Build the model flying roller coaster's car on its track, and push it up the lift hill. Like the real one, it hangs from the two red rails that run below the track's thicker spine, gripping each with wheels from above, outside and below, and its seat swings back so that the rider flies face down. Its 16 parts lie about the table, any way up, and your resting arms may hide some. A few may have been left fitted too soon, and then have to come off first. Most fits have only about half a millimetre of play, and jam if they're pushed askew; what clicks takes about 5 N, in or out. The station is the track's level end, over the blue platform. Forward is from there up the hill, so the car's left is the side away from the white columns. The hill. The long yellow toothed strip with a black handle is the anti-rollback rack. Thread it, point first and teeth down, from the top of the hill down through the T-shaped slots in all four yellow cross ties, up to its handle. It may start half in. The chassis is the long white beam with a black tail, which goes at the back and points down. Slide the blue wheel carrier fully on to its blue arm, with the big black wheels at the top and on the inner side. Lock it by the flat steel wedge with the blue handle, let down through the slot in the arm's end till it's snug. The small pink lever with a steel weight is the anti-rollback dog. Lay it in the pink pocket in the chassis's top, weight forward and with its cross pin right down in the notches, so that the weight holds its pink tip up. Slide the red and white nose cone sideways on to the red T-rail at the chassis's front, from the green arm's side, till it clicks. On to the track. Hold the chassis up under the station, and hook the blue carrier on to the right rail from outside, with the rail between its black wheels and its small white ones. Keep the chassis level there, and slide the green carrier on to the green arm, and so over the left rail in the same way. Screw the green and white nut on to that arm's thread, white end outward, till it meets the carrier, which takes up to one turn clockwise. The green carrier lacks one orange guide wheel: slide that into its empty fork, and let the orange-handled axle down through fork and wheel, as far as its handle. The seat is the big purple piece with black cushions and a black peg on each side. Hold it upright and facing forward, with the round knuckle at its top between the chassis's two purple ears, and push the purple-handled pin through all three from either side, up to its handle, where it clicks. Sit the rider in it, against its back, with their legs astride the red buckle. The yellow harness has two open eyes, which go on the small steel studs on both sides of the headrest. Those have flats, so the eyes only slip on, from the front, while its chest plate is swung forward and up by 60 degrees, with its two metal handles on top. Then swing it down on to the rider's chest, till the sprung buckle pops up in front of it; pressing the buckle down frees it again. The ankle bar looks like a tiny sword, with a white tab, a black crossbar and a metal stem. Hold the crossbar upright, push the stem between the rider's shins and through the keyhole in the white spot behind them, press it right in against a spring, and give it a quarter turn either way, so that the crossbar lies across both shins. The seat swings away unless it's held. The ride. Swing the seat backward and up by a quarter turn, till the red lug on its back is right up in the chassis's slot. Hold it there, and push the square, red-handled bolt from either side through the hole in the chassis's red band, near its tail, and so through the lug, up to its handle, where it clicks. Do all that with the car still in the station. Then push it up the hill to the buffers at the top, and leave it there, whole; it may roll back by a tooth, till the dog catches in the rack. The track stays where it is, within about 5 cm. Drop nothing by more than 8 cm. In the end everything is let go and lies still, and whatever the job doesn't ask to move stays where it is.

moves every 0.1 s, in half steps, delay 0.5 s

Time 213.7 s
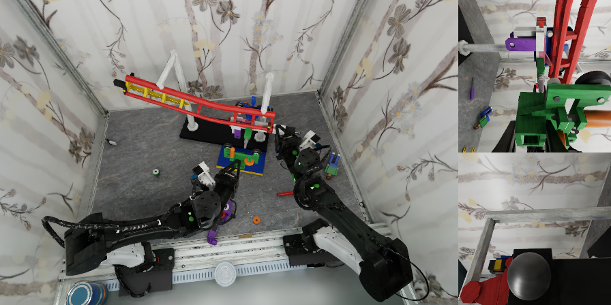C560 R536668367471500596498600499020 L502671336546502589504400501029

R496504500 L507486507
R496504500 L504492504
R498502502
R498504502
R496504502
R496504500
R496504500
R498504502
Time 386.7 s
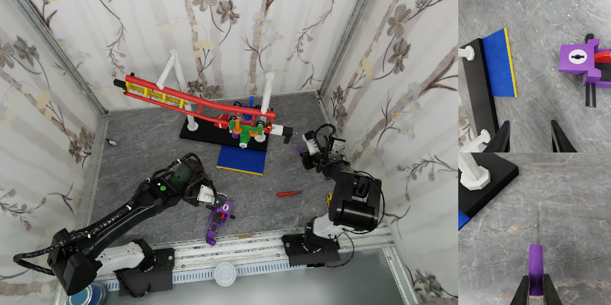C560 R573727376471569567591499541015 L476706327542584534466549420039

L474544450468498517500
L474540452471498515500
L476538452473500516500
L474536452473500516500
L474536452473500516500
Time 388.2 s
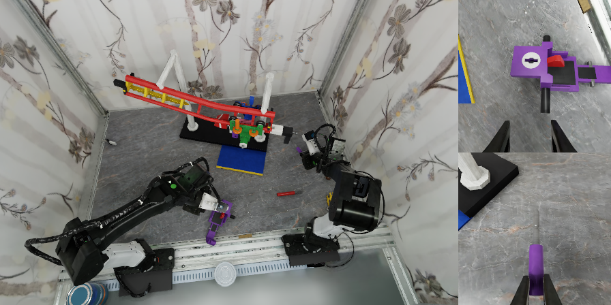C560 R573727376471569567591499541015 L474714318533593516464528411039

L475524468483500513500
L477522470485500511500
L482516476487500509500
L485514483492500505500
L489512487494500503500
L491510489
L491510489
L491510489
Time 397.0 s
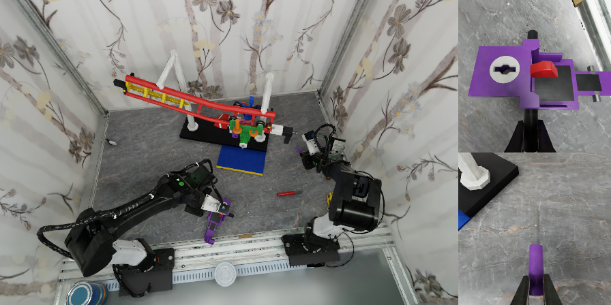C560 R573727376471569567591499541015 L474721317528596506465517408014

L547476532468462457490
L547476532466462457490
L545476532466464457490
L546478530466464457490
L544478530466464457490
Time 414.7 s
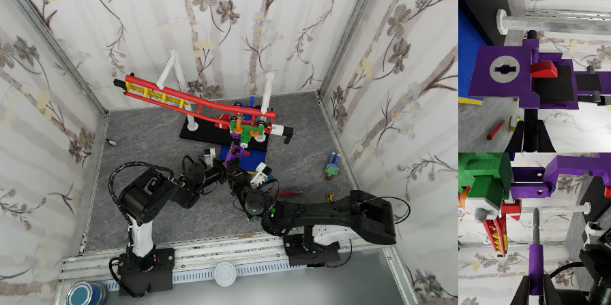C560 R494679339459502591500600498015 L503711359584509553506400507013

L507508509508500501490
L507508507506500503490
L507508507506500503490
L507508509506500503490
L505508508506500503490
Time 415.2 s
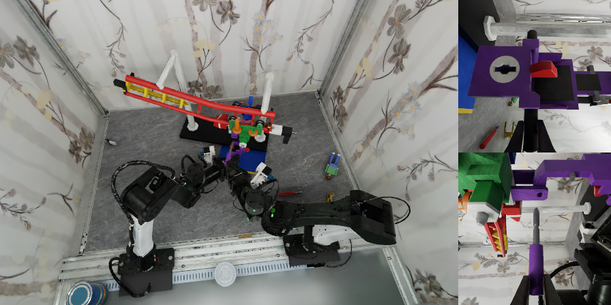C560 R494679339459502591500600498015 L503708360583503555502400501013

L505508508506500503490
L507508509506500503490
L507508509506500503490
L507508509506500503490
L507508509506500503490
R505506507500498498490 L507508509506500503490
R507510513498496500490 L505506508506500501490
R509510515 L504504504
R506508519
R504506518498496500490
R503506514
R501504514
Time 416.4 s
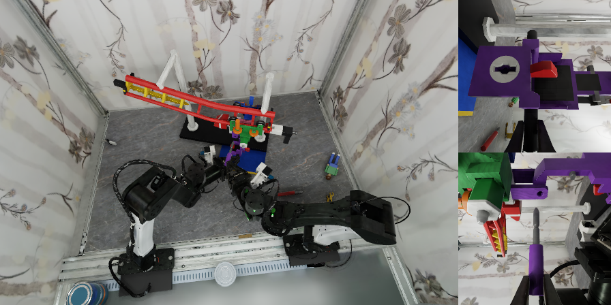C560 R495679339458502591501600498015 L504709361583503555503400500013

R501506516
R501504514
R501506510
R497504506
R500504504
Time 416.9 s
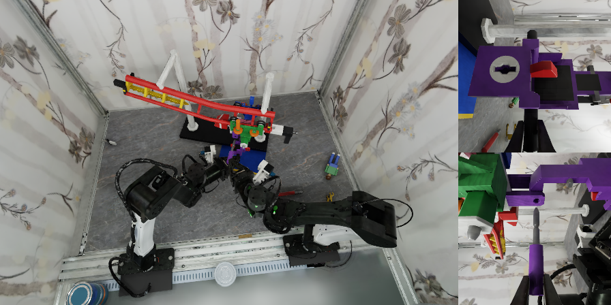C560 R496680342457502590501600498015 L504709361583502555503400498013

R499504506
R499504506
R501504506
R501504506
R501504506
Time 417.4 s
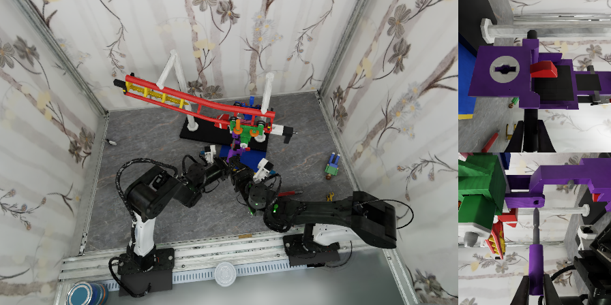C560 R496680343456502590501600498015 L504709362583501555503400498013

R501504506
R501504506
R500504504
R498504502
R498504500
R498504500
R498504500
R498504500
R498504500
R498504500
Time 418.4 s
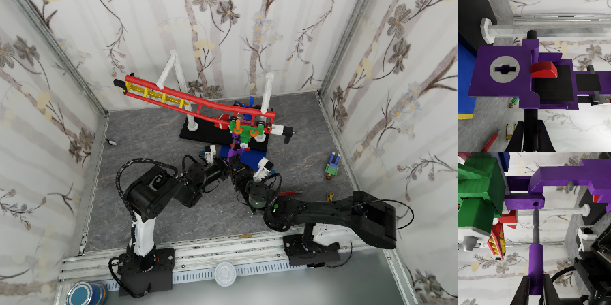C560 R496681344456503590500600497015 L504709362583501555503400498013

R498504500
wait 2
R500504504 L502502500
R503504508502500498490 L504504500498500498490
R505504510504500498490 L506504501
R507504513506500499490 L506504499496500496490
R503500508506500499490 L506504499
R502494504506500501490 L504504498
R502490502 L502504498
R502490502 L502506498
R502492502 L502506500
R502492502 L500506500
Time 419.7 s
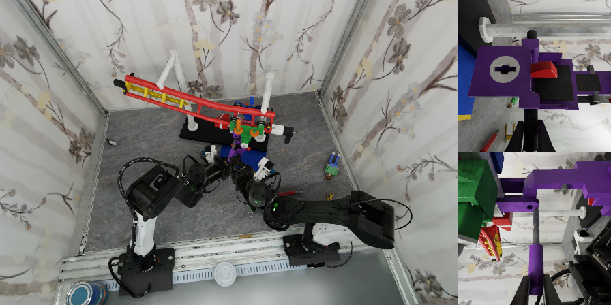C560 R497683345457504590502600497015 L505709362584500555501400498013

R502492502 L500506500
R502492502 L502506500
R502492502 L500506500
R504492502 L500506500
R504494502 L500506500
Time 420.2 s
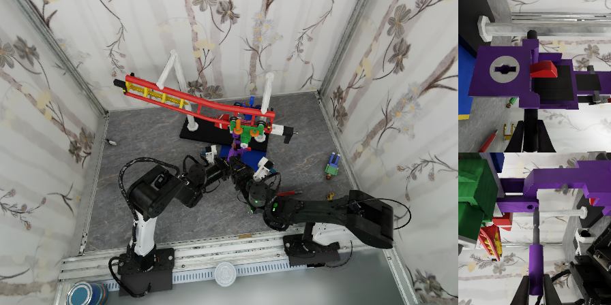C560 R497683345456503590502600498015 L505709362584499555500400498013

R504496502 L500506500
R504496502 L500506500
R504496502 L500506500
R502496502 L500506500
R502496502 L500506500
R502496502 L500506500
R504496502 L500506500
R504496502 L500506500
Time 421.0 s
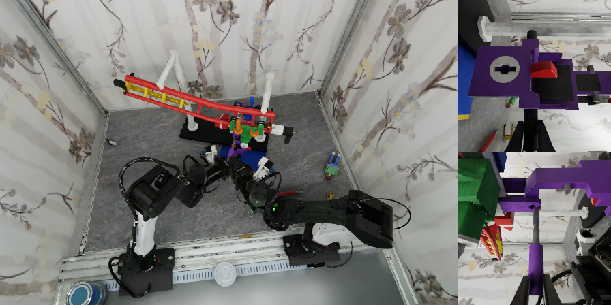C560 R497682346456502590502600499015 L505709361584499555500400498013

R504496502 L500506500
R504496502 L500506500
R504496502 L500506500
R502496502 L500506500
R502496500 L500504500
R502496500
L500504500
R503498506
R503500510
R505500514
R503502514
R501502516
R501502516
R501502516
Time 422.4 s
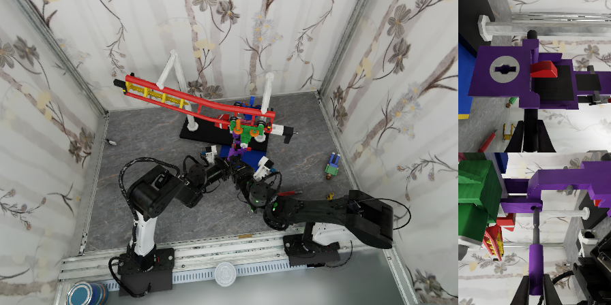C560 R497682346457501590502600500015 L505709361584499555500400499013

R500502518
R500502518
R502502520
R500500520
R500500520
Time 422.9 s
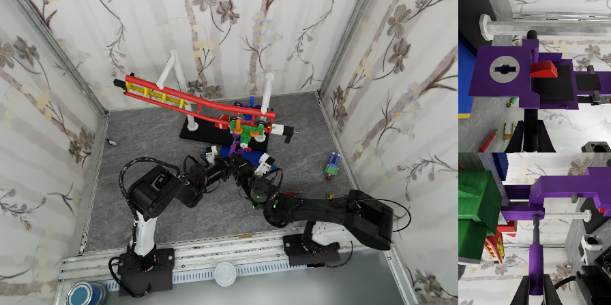C560 R498682349456501590501600500015 L505709361584500555501400499013

R500500520
R500500522
R502500524
R502500524
R500500518
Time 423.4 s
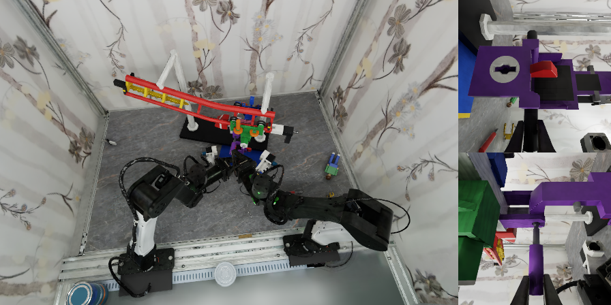C560 R499682352455500589501600500015 L505709361584500555501400499013

R499500512
R499500510
R499500508
R499500508
R499500508
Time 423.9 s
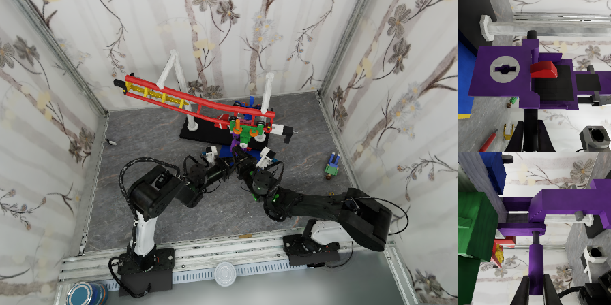C560 R499682355455500589501600501015 L505709361583500555501400499013

R499500508
R499500508
R499500508
R500500504
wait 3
R500500504
R501500510
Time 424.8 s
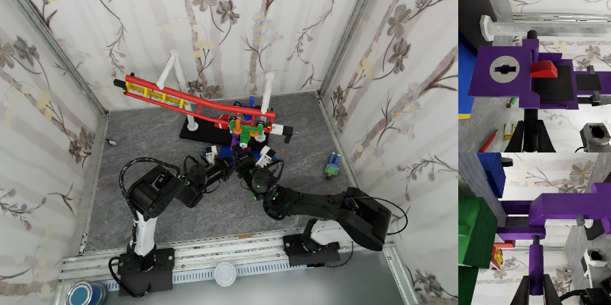C560 R499682356456501590502600500015 L505709361583500555501400499013

R503502514
R503502516500502500490
R506502519
R508502521 L502500496
R510502523500506498490 L504500496
R510502525498508498490 L505500494
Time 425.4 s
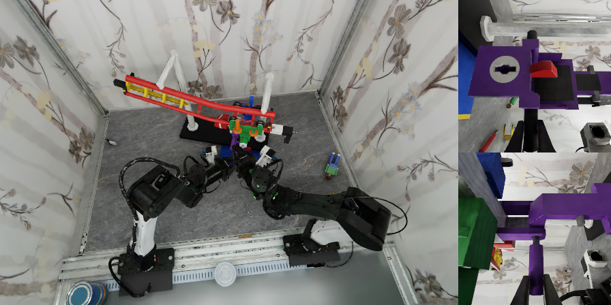C560 R499682357455501589502600500015 L505709362583500556501400499013

R500500500500500500490 L505502494
R500500500 L505500492
L507502493
L507502493
R502500500500502500507 L507502493
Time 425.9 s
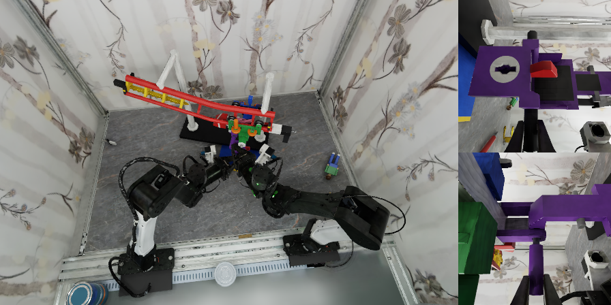C560 R498682358454501589502600500015 L504709363582500557500400499014

R502502502500504500500 L507502493
R504502502500506500500 L507500493
R504502504500508500500 L507500493
R504502504502510500500 L505500492
R505502507502510500500 L505500494
R505500507502510500500 L505500492
R505500507502512498500 L505500492
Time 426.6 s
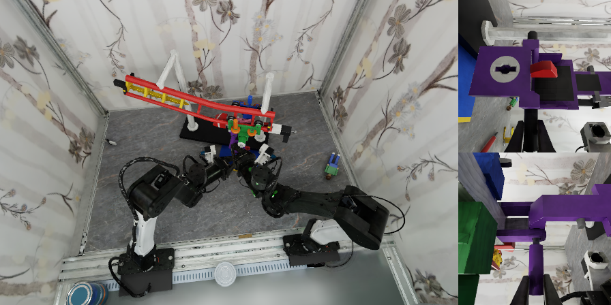C560 R498682358454501589503600500015 L504709363582500557500400499014

R507500509500510498500 L505500492
R507500509500510498500 L505502492
R507500509500508498500 L505502494
R507500509500508498500 L505502494
R507500509500508498500 L505502494
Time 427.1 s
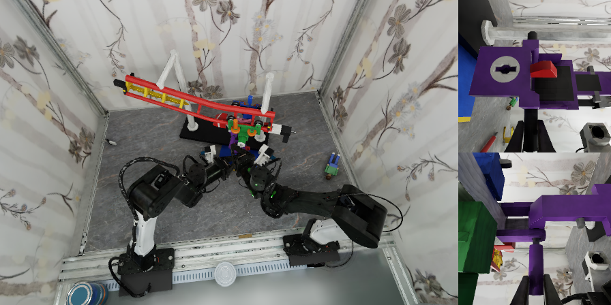C560 R498682358457500590502600501015 L504709363582500557500400499014

R507500509500508498500 L505502492
R507500509500508498500 L505502494
R507500511500506498500 L505502494
R507500511500506498500 L505502494
R507500511500506498500 L505502494
R500500500500500500500 L505502494
L505502494
L505502494
L505502494
L505502494
L505502494
L505502494
L505502494
L505502494
L505500494
L505500494
L505502494
L505500494500502502521
L505502494500502502521
L502502498500502502517
L482502519498492500500
L473500530496486498500
L473500534494484497500
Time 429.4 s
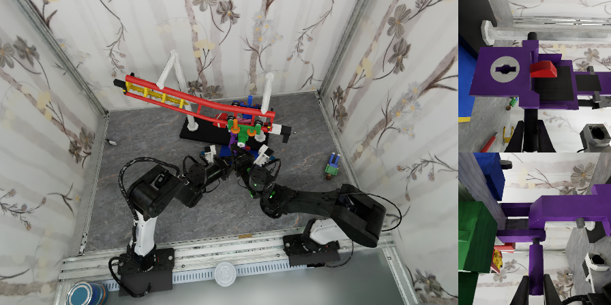C560 R498682358457500591502600501015 L505709362583500556501400499016

L456502524494482497500
L440502515494482497500
L442502515494482497500
L436498516494480497500
L436492520496480496500
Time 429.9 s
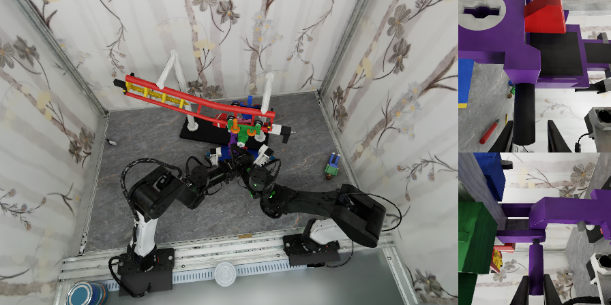C560 R498682358457500590502600501015 L509709357588500548502400496033

L434496516496480498500
L444496523496480498500
L448498524494482497500
L450498524494482497500
L448500522494480497500
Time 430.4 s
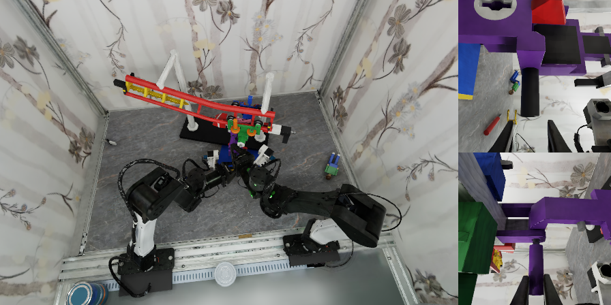C560 R498682358457500590502600501015 L506710354588500548502400497033

L448500522494480497500
L448500522494480497500
L448500524494480497500
L453500528494480497500
L459502531494480497500
